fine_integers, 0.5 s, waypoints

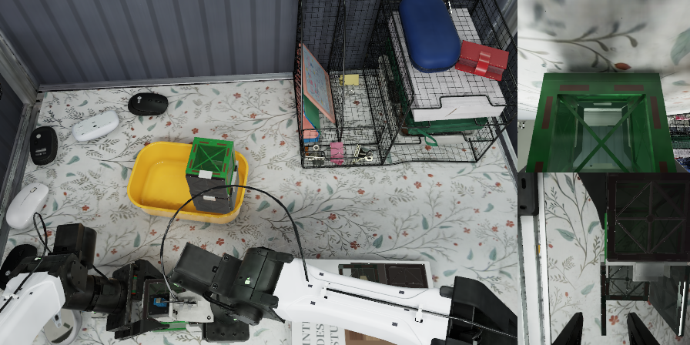R 144 90 108, -1 34 -94, 100 1 0, 38. L 182 187 62, 0 -72 -70, 100 0 0, 77. Camera -5 11 864, 49 -1 -87, -5 -100 -1
14432,8967,10836,-20208,-20451,-3506,3841,18239,18684,6177,17512,17539,-7375,7705

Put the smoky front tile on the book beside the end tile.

14495,8751,10280,-20338,-20577,-3427,3818,18268,19132,5807,17750,17754,-7072,3582
